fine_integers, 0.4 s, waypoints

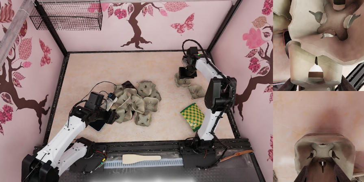R 432 -291 90, 22 3 -97, 1 -100 -3, 41. L 179 163 110, 26 -47 -84, -58 -78 26, 62. Camera -126 47 917, 49 -2 -87, -4 -100 0
43187,-29148,8971,-30891,-23,-3479,4112,17948,16342,10984,25791,-7579,5500,6151

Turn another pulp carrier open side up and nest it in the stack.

41481,-25810,12946,-28784,697,-2584,4002,18893,15619,17739,25735,-7682,5422,5742
